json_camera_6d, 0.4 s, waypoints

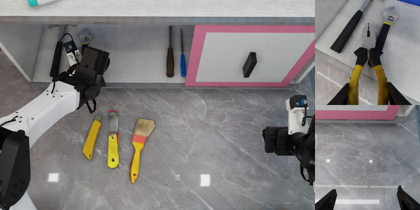R 342 77 796, 1 -18 98, 100 0 -1, 92. L -230 -85 892, -32 -23 92, 90 -38 21, 57. Camera 879, -1 -42 -91
{"right": {"position": [0.342, 0.077, 0.796], "rotation": [-0.004, -0.985, -0.175, 1.000, -0.003, -0.006], "gripper": 0.092}, "left": {"position": [-0.230, -0.085, 0.892], "rotation": [-0.298, -0.896, -0.329, 0.900, -0.379, 0.215], "gripper": 0.057}}

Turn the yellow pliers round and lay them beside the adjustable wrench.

{"right": {"position": [0.341, 0.078, 0.796], "rotation": [0.000, -0.984, -0.176, 1.000, 0.002, -0.007], "gripper": 0.093}, "left": {"position": [-0.194, -0.137, 0.926], "rotation": [-0.022, -0.954, -0.298, 1.000, -0.026, 0.009], "gripper": 0.039}}
